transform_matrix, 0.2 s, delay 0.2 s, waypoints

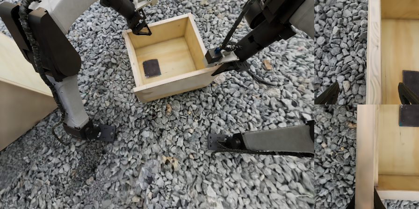R 258 -178 153, -21 43 -88, 93 36 -5, 15. L 485 96 118, 18 -56 -81, -93 -36 4, 89. Camera 41 -7 557, 19 6 -98, 8 -100 -5
right matrix: -0.294 0.933 -0.208 0.258 0.829 0.358 0.430 -0.178 0.475 -0.046 -0.879 0.153; gripper: 0.015
left matrix: 0.312 -0.934 0.175 0.485 -0.751 -0.356 -0.556 0.096 0.582 0.042 -0.812 0.118; gripper: 0.089

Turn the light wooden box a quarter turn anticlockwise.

right matrix: -0.311 0.931 -0.189 0.259 0.803 0.364 0.472 -0.170 0.509 -0.004 -0.861 0.153; gripper: 0.000
left matrix: 0.256 -0.948 0.187 0.490 -0.735 -0.317 -0.600 0.088 0.628 0.017 -0.778 0.110; gripper: 0.088
